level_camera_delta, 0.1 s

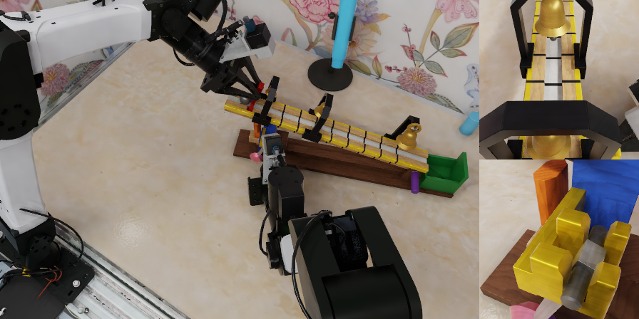R 51 682 444, -14 33 93, 99 -2 16, 0. L 24 530 506, 76 63 -19, -24 0 -97, 23. Camera 714, -1 83 55, 100 1 0

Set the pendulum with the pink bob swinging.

R496499502500501502500 L500499501501500500499
